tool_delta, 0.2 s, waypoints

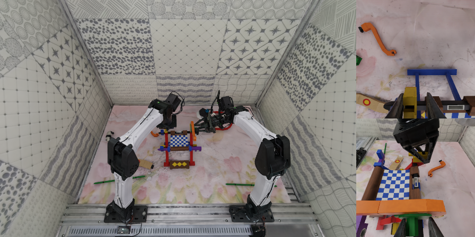R 105 668 490, -88 48 -2, -3 -3 100, 30. L -58 685 512, 0 94 35, 100 -1 3, 31. Camera 881, 0 77 64, 100 0 0

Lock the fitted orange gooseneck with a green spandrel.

R498496469501500502501 L500496467502499500501
